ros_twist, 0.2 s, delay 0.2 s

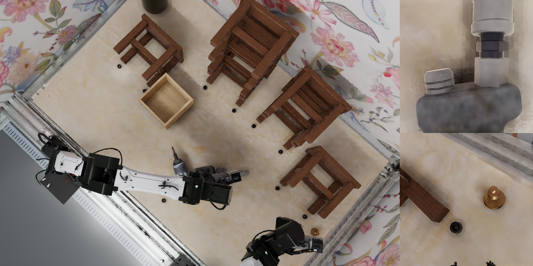R 357 -427 72, 54 -43 -72, -77 -61 -21, 24. L 298 -110 24, 34 -7 -94, -57 -81 -15, 40. Camera 277 -71 1146, 10 8 -99, 67 -74 0

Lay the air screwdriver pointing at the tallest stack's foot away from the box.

right_twist: {linear: {x: 0.000, y: 0.000, z: 0.000}, angular: {x: 0.00, y: 0.00, z: 0.00}}
right_gripper: {position: 0.024}
left_twist: {linear: {x: 0.045, y: -0.002, z: -0.010}, angular: {x: -0.05, y: 0.14, z: -0.67}}
left_gripper: {position: 0.000}
